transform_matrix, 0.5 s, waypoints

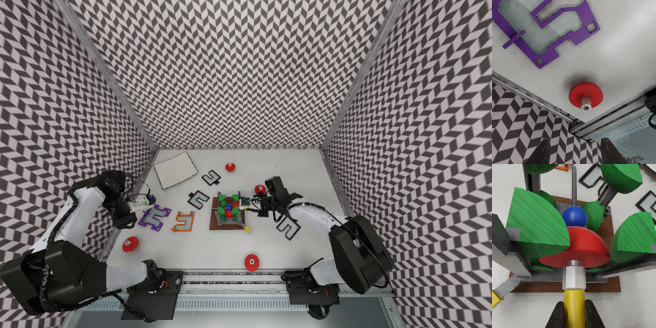R 271 -60 102, 16 73 -66, 97 1 25, 15. L 188 422 150, -10 19 -98, -75 -66 -5, 39. Camera -45 -55 799, 63 1 -77, 0 -100 -1
right matrix: -0.194 0.967 0.163 0.271 0.678 0.012 0.735 -0.060 0.709 0.254 -0.658 0.102; gripper: 0.015
left matrix: 0.655 -0.749 -0.100 0.188 -0.726 -0.661 0.189 0.422 -0.208 -0.051 -0.977 0.150; gripper: 0.039

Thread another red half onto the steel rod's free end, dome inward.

right matrix: -0.195 0.967 0.164 0.271 0.678 0.012 0.735 -0.060 0.709 0.255 -0.658 0.102; gripper: 0.000
left matrix: 0.568 -0.813 -0.129 0.162 -0.785 -0.582 0.212 0.449 -0.247 -0.019 -0.969 0.122; gripper: 0.040
